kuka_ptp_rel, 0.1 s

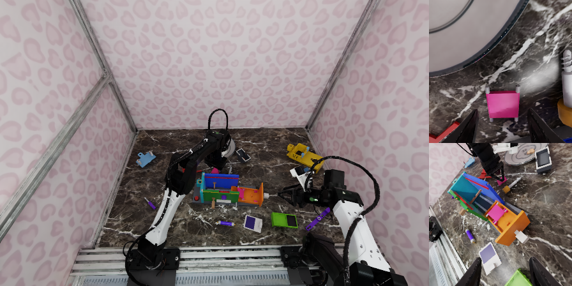R joints -17 50 36 -53 -54 -31, 205 -224 164, 44 71 -55, 56 -69 -45, 49. L joints -32 142 126 -73 1 0, 414 51 30, 0 -1 -100, -52 -85 1, 57. Camera -140 64 874, 66 -1 -75, -2 -100 0

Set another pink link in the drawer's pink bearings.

R: GRIP(49.3)
L: PTP_REL {A1 0.02, A2 -0.10, A3 -0.92, A4 0.59, A5 0.07, A6 0.00}
L: GRIP(58.1)
